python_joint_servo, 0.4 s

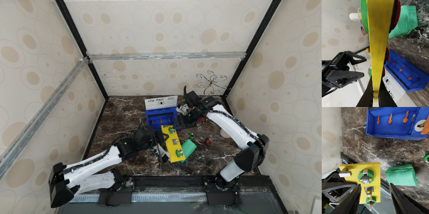R joints 33 92 95 -75 -26 21, 246 -57 254, -1 52 -85, 27 -82 -50, 59. L joints -56 60 46 -16 2 109, 192 13 242, 47 -73 -50, 1 57 -82, 8. Camera -135 40 883, 65 1 -76, 0 -100 -1
right.servo_j([0.575, 1.601, 1.657, -1.309, -0.451, 0.373])
right.gripper.move(0.059)
left.servo_j([-0.975, 1.039, 0.807, -0.287, 0.028, 1.895])
left.gripper.move(0.008)

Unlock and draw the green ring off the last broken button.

right.servo_j([0.603, 1.566, 1.642, -1.248, -0.476, 0.401])
right.gripper.move(0.060)
left.gripper.move(0.000)
